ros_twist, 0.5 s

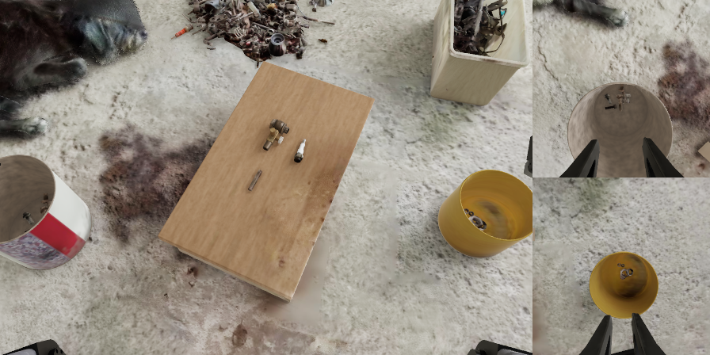R 271 -378 225, 30 -7 -95, -26 -97 -1, 20. L 283 415 222, 36 13 -93, 33 -94 0, 42. Camera 2 -3 723, 46 1 -89, 0 -100 -1

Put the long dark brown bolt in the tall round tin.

right_twist: {linear: {x: -0.009, y: 0.004, z: 0.024}, angular: {x: -0.04, y: -0.14, z: -0.01}}
right_gripper: {position: 0.019}
left_twist: {linear: {x: -0.023, y: -0.008, z: 0.029}, angular: {x: 0.04, y: -0.11, z: -0.01}}
left_gripper: {position: 0.040}
